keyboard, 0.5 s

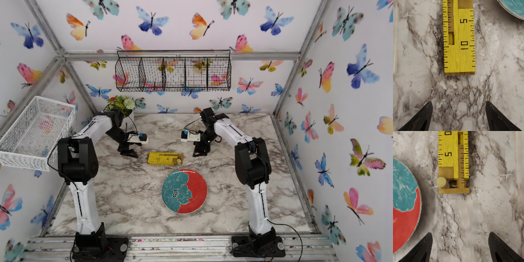R -6 792 530, -49 87 0, 5 3 100, 69. L -293 803 532, 46 89 -3, -6 -1 -100, 70. Camera 884, 0 77 63, 100 0 0

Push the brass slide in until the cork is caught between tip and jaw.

R> a1 L> d1 s1
